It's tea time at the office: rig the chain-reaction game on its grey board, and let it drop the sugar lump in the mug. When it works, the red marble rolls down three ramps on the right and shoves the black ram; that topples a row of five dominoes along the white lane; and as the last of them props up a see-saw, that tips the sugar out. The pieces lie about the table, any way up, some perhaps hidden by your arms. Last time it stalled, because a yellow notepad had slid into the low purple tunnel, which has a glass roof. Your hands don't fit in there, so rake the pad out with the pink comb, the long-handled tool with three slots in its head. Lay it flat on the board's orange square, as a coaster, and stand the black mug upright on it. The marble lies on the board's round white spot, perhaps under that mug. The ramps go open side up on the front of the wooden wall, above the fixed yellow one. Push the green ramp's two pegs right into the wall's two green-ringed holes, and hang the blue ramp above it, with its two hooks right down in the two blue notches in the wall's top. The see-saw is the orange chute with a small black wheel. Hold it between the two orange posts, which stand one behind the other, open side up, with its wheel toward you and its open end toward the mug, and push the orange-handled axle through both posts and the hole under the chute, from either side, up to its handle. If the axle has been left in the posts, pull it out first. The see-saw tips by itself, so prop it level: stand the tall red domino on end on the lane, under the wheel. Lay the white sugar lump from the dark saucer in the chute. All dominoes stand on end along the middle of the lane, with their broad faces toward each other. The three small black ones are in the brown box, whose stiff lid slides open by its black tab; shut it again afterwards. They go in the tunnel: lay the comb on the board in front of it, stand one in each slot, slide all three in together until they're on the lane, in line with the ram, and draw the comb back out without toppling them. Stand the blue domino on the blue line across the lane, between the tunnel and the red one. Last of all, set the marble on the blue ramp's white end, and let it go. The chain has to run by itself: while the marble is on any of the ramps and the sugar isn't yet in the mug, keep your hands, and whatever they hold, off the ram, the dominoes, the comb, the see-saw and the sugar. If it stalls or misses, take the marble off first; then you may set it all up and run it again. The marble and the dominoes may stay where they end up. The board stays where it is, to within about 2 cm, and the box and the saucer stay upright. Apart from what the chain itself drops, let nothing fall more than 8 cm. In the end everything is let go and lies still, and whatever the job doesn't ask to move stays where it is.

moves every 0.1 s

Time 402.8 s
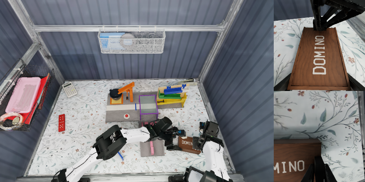C551 R594721324522594527596483479015 L568727329584551483480501402080

R517489508503495500500 L502498500
R529489506503495499500 L502498500
R537489504503495497500 L501498501
R541490503503495495500 L500498501
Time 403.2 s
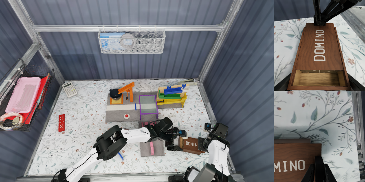C551 R601721322518595527597487479014 L569727328584551483480501402080

R543490504503495494500 L499498502
R544490504503495494500 L499498502
R544490504503496494500 L499498502
R534490505503496494500 L499498502
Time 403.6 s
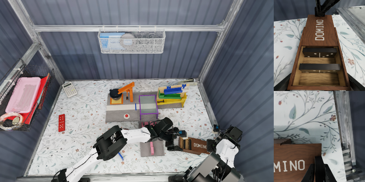C551 R612721319518595526597487479014 L569727328584551483480501402080

R531490505503497494500 L499498502
R529491505503497494500 L499498503
R528491506503498494500 L499498502
R527491505503499494500 L499498501
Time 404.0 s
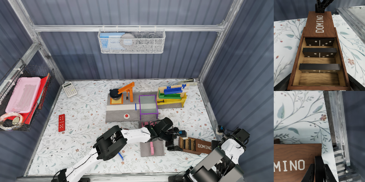C551 R617721318518595526597487480014 L569727328584551483480501402080

R525491505503500494500 L499498501
R525491505503500494500 L499498501
R522491506503500494500 L499498501
R518491507503500494500
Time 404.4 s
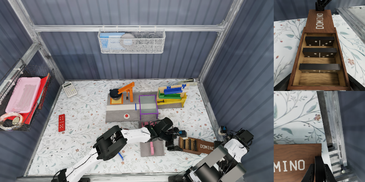C551 R620721317518595526597487479014 L569727328584551483480501402080

R515491507503500494500
R513493506502500495500
R511495505502500495500
R509497504502500496500
R507499502501500496500
R507500502501500496500
R507500502501500496500
R507500502501500497500
R507499503501500497500
R507499502501500497500
R507499502501500497500
R507499503501499497500
R507499503501499497500
R507499503501500497500
R507500502501500497500
R507499502501500497500
R507499502501500497500
R506500503501500497500
R506500503501499497500
R509499502501499497500
R511499502501500497500
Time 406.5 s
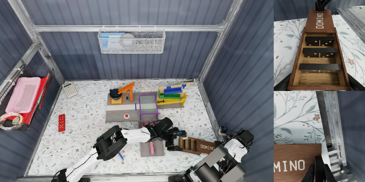C551 R620721317518595526597487479014 L569727328584551483480501402080

R513499501501500497500
R515499501501500497500
R513499501501499497500
R511499502
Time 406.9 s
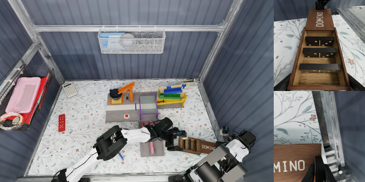C551 R622721317519594527597487479014 L569727328584551483480501402080

R508499502
R507500502
R508499503
R508499503
R508499502
R508499502
R508499503
R508499503
R508499502
R507499502
R508499503
R507499502 L500499500500500500514
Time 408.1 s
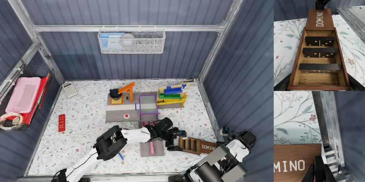C551 R622721317519594527597487479014 L569727328584551483480501402080

R507499502 L500499500500500500509
R508499503 L500499500500500500509
R508499502
R507499502 L503498500
